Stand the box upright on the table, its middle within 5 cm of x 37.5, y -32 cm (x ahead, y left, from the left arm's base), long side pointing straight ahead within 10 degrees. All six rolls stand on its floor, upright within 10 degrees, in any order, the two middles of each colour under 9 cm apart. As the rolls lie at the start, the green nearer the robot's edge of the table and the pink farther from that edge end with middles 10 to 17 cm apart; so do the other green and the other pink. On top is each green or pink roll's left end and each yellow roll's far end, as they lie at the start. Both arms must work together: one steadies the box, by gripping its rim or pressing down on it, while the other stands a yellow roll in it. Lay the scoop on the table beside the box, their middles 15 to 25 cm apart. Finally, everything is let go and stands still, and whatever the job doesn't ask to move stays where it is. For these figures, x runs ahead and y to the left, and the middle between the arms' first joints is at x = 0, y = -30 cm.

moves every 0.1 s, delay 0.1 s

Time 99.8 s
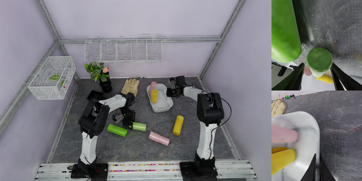C551 R565711414468580550595525519005 L497716344532591472517524596065

L502513501
L503513501
L503513501499501501460
L503513501499501501460
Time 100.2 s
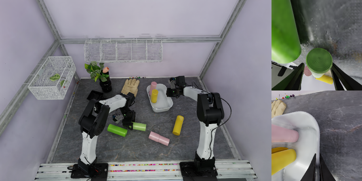C551 R565711414468580550595525519005 L497717344531591471517524596056

L502510501500501501460
L502510502500501501460
L502509502500501501460
L502509502500501501460
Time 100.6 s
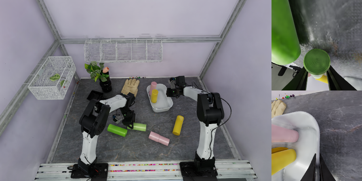C551 R565711414468580550595525519005 L498717344532590471517525595041

L501505502
L500501503
L498490504
L496480506
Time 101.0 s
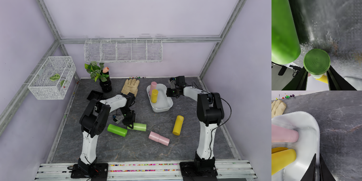C551 R565711414468580550595525519005 L498717344531590470517526595041

L494469507
L493461506
L492465503
L490469501
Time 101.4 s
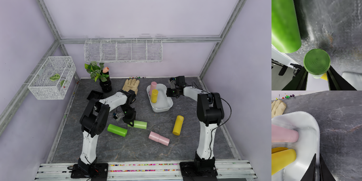C551 R565711414468580550595525519005 L498712347531590470518525595041

L491476499
L493480499
L495482500
L496483502503501499490
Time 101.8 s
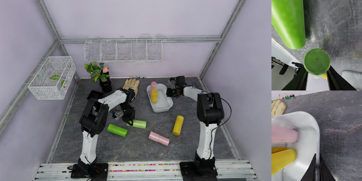C551 R565711414468580550595525519005 L497709346529590468517528594041

L497483502504500498490
L497483503504500498490
L497484503504500498490
L498489502
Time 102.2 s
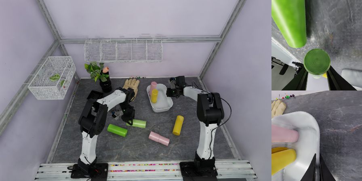C551 R565711414468580550595525519005 L496707346530590469518526595041

L499495501
hold
hold
hold
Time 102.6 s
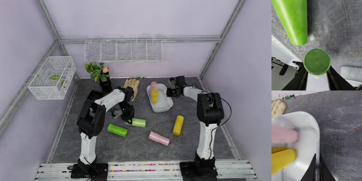C551 R565711414468580550595525519005 L496704347531591471518525595041

L502499502501501501490
L503496503503502502490
R498499498 L505491506507505504490
R497500497 L507487508510507506490
R493499493501501500496 L510481510514510508490
R489500489501502501496 L512477512517512509490
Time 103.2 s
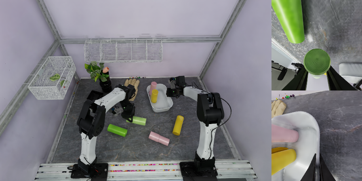C551 R565711414468580550595525519005 L497701350527594477521518596041

R483499482 L511474514519513511490
R478499477500503501496 L509474515520513512490
R475499472499504501496 L508474517521513513490
R474499470498505501496 L508475517521513513490
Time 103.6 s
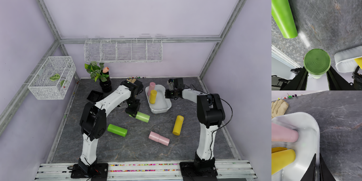C551 R561711410470579553595524518005 L503691354517598493533501594041

R474499468498506501496 L507478518521513514490
R476499468498507502496 L507481518521513515490
R478499468498508502496 L506488517520513516490
R478498468498508502496 L505493516520514517490
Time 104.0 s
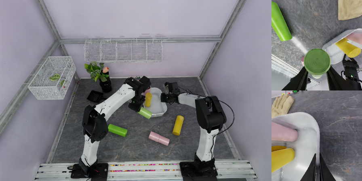C551 R552711401472579555596524515005 L506680358508599513547485587041

R479498469498508502496 L504501513520514519490
R479498468498508502496 L504504512520514519490
R481498470498508502496 L504504511521514519490
R483498472498508502496 L504503511522514518490
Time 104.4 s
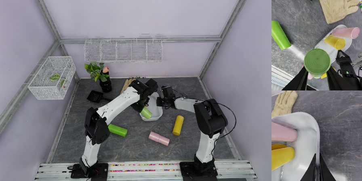C551 R545711392475579556597524510005 L508678359496596528562480576041

R486498476498507502496 L504498512524514517490
R489498479498506502496 L505491513526514515490
R494498483498505502496 L506486513527514514490
R496498485498504502496 L506486513527514514490
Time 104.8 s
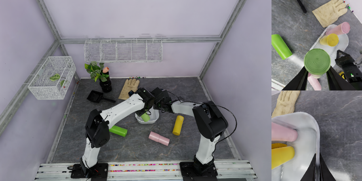C551 R539711387478579557597524505005 L508680358485589544577483561041

R498498489498503502496 L507486513527514514490
R499498490498502502496 L507487513527514514490
R500498491 L508486513527514514490
R499498491 L509484513527514513490
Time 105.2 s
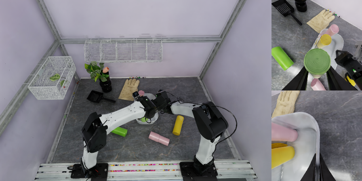C551 R539711385479579558597524503005 L509679358481577561589486544041

R499498491 L510482512528514513490
R499498491 L511481511528514513490
R500498493 L511482510528513512490
R500498496 L512483510527512511490
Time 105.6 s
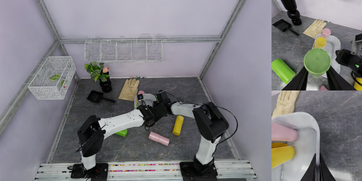C551 R539711384479579557597524502005 L510679358483562576596495526041

R501498498 L510486510523509507490
R500498499 L510488509519505503490
L509489508516502500490
L508491507514501499490
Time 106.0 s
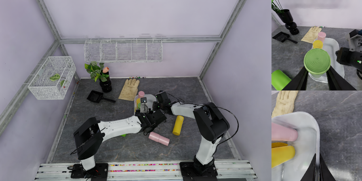C551 R539711383479580556597525501005 L511680359487550586599503514041

R500498502 L506494505513501499490
R500498502 L504495504512500499490
R500498502 L504492503511499497490
R500498502 L504488503510498496490
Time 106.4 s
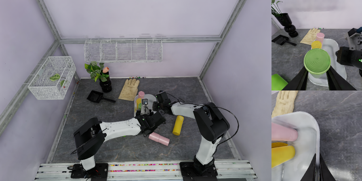C551 R539711383479580556597525501005 L512681359488546588599505510041

R500498502 L504488503509498496490
R500498502 L502489502508498496490
R500498502 L502490502508498496490
R500498502 L501491502507498496490
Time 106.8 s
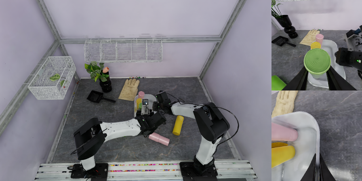C551 R539711383479580556597525501005 L513681360489543590599504510041

R499498501 L502492502505498497490
R499498501 L502494502503499497490
R499499501 L501496501
R500499502 L501498501
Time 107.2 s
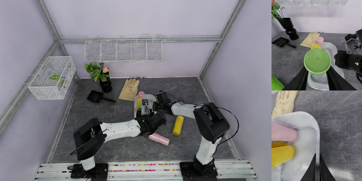C551 R539711383479580556597525501005 L513679360488539591599502512041

R499499501
R499498501
R499498501 L500502500
R500499502 L500502500
R499499502 L500502500
R499499501 L500502500
R499499501 L500502500
R500499501 L500502500
R500499502
R499499501 L500506500
R499499501 L500511500500502501490
R499499501 L501520501501503500490
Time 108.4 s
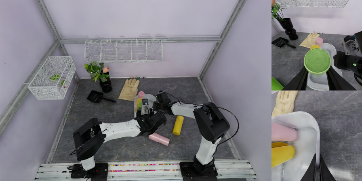C551 R539711383478580556597525501005 L513678360489538592599500512041

R500499502 L503527502502504498490
R500499502 L507529503502503496490
R500499501 L510528504502503495490
L510526505502502495490
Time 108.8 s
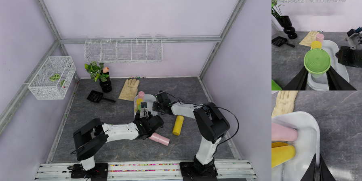C551 R539711383478580556597525501005 L512685360491537593600501509041

L507527504500502498490
L505524503
L504522502
L502521502499501500490
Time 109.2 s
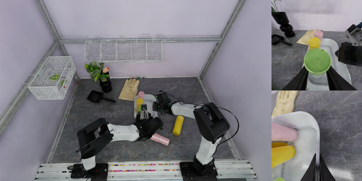C551 R539711383478580556597525501005 L513690360493536593600499508041

L502520502
L501519502498500501490
L501520501
L500519501498500502490
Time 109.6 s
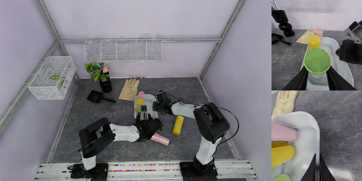C551 R539711383478580556597525501005 L513693360493536593600499508041

L500518501
L499517501
L500516501
L500515501
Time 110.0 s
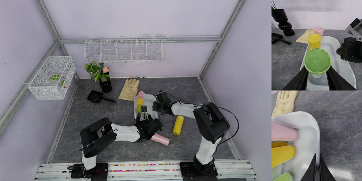C551 R539711383478580556597525501005 L513694360493536593600500508041

L500514501
L500513501
L500513501
L500511501
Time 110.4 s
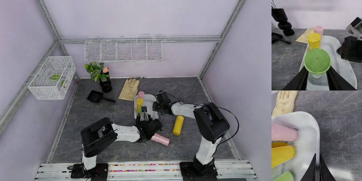C551 R539711383478580556597525501005 L513695360492536593600500508041

L500507500
L500502501
hold
hold
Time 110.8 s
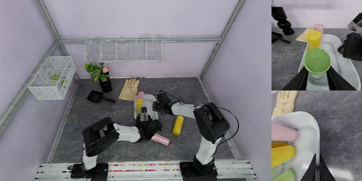C551 R539711383478580556597525501005 L513697360492537593600501508041

L500502499
L500502499
L500502499
L500502499
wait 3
L500502499499501501528
L500501499499501501528
L500501499499501501525
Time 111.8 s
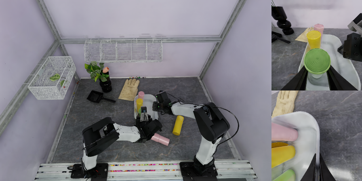C551 R539711383478580556597525501005 L513697360492537593600500508055

hold
hold
hold
L499496499
L499492499
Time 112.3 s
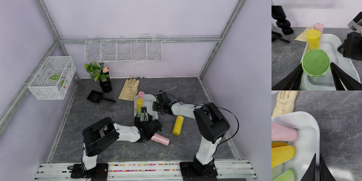C551 R539711383478580556597525501005 L513698360493537592600501507067

L499480497
L500467496
L497452496500500498500
L493440498500500496500
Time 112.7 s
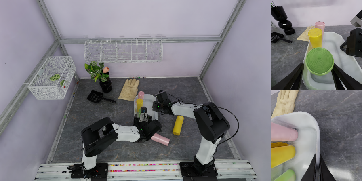C551 R539711383478580556597525501005 L511697359491539591600506507067

L493445498500501495500
R500499501500500500530 L484452498498502497500
R500500500500500500530 L477459499496503499500
R500500500500500500520 L472460501495503500500
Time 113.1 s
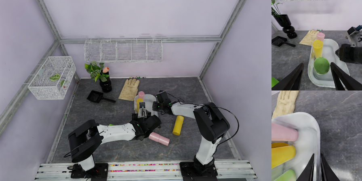C551 R538711383478580556597526502023 L509683358494541591600502506067

R501499498 L469461502495504500500
R502498497 L467465502494505501500
R502496497 L465468502493506501500
R502497496 L474476500494506501500
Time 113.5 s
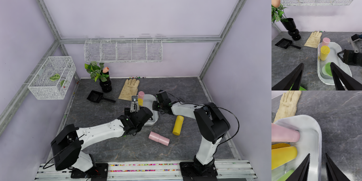C551 R538710384477578558596527502033 L498672360495546589600502505067

R504494495496500498500 L474478499494507501500
R506490493495500498500 L472479498493508502500
R507485493495500498500 L465475500493508501500
R504487495496500498500 L476477499496507500500
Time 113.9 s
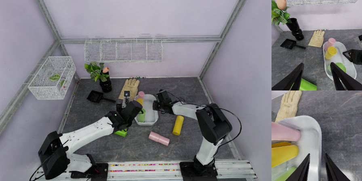C551 R538707383477579557596527502033 L487668361497553585600504501067

R510486493493501498500 L476481497495508500500
R516487490490503497500 L474486498493510500500
R520486488488503497500 L468486498493509499500
R524487485486504497500 L465490497494510499500
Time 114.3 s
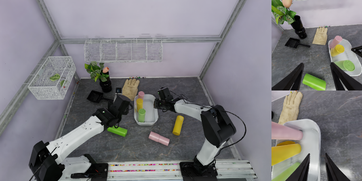C551 R540701382478581554597526500033 L476666361499560580600505498067

R527491482483505497500 L470498494493512499500
R530496479480505497500 L469507493492513500500
R523500481483504497500 L482508493494511500500
R523501479482504497500 L484509493494512500500
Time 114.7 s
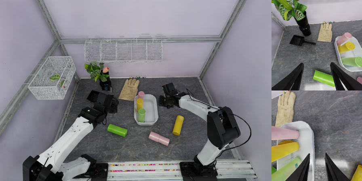C551 R548696380482587547597524493033 L462667361502567574600504494067

R524501477481504498500 L481509494494512499500
R528498477479505498500 L472511495494512499500
R524500481482505498500 L480506495496510500500
R526504475479505497540 L484506494497512500500
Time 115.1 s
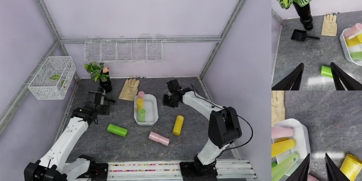C551 R555694377484592536596522485033 L451674359504575566599503490067

R530510469474505497540 L482507495496513500500
R526512471476505497520 L484506497497511499500
R530519468473506496500 L489504498498510500500
R530525462470505496500 L496503498499510499500
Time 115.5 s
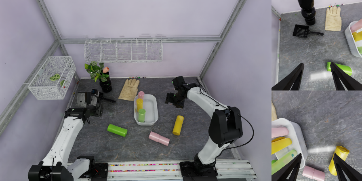C551 R564692374487596524595519476072 L443677358507579561599502485067

R523523467474504497500 L499500499500508499500
R523522468474504498500 L500498500501505499500
R521519469476504498500 L505496501502505499500
R520519469476504498500 L505495501503504499500
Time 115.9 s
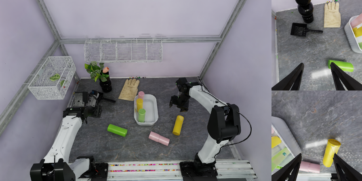C551 R571697368490599507594512468072 L441679357511581558598502479067

R516516473480503498500 L504494502503503499500
R513514475481502499500 L503494502503502499500
R510512477483501499500 L502494502503502499500
R510512478483502499500 L501494502503501500500
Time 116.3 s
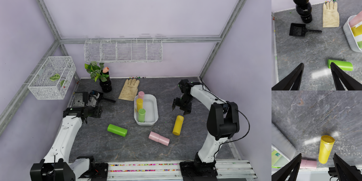C551 R576700364491599496593507463072 L442679357513581558597501477067

R510511478484502499500 L501494502
R509510479484501499500 L500494502
R507509481486501499500 L500495502
R507509481485501499500 L500496502
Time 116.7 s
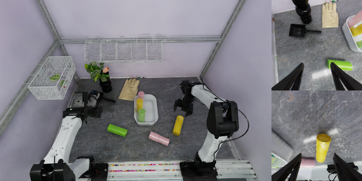C551 R578702361491599490592504460072 L443679357513580558597501476067

R507509480485501499500 L500498502
R507509481485501499500
R505507482487501500500
R504506484488500500500
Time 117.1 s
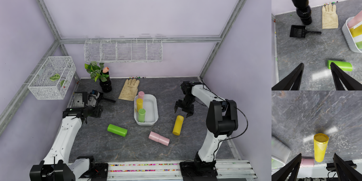C551 R580703360491599486591502459072 L443678357513579560597501476067

R502505485489500500500
R502505485489500500500
R502505485489500500500
R502505485489500500500
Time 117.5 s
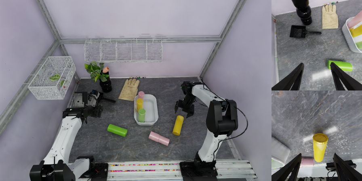C551 R580703360491598485591502459072 L443678357513579560597501476067

R501504486491500500500
R501501488493500500500
R500499492496500500500
R500499495
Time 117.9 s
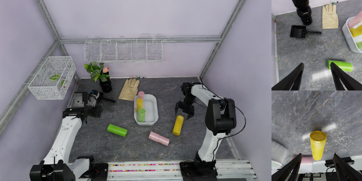C551 R581704357491597478591499459072 L442678357513579560597502477067

hold
hold
hold
hold
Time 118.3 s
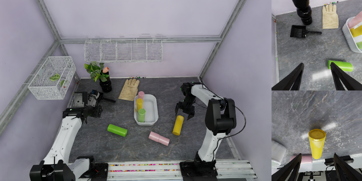C551 R581704356491597476591498459072 L442678357513579560597502477067

R500507505502500500500
R499512508504500500500
R499525508505501499500
R499537506504501499500
R499541500502501499500
R499539499501501499500
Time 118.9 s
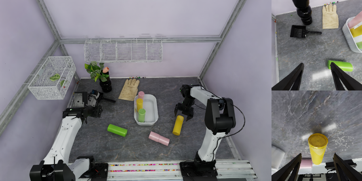C551 R581710356491597477591499459072 L442678357513579560597502477067

R499527499501501499500
R499517500501501499500
R499510500
R500507498
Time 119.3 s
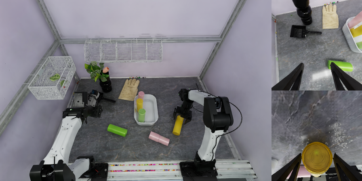C551 R581718355491597477591498459072 L442678357513579560597502477067

R500506497
R500505498
R500504498500501499460
R500504498500501499460
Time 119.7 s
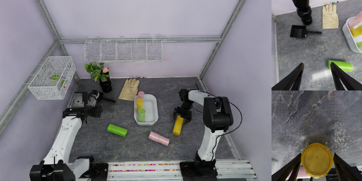C551 R581718355491597477591498459063 L442678357513579560597502477067

R500503498500501499460
R500503498500501499460
R500503498500500499460
R500503498500500499460
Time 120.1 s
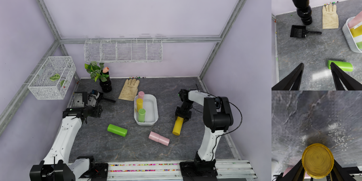C551 R580719355491597477591499458044 L442678357513579560597502477067

R500496498
R500489498
R500473498
R500457498
R500451499
R500451500
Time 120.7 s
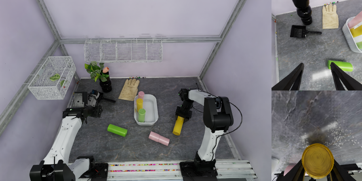C551 R581715355491597475591498458044 L442678357513579560597502477067

R500463497
R500475494
R500482495
R500484498
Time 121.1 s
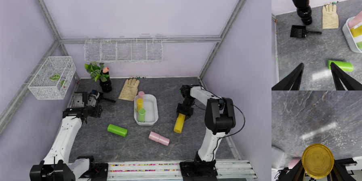C551 R581708355491597476590498457044 L442678357513579560597502477067

R500484499
R499484500
R499485501
R499489501
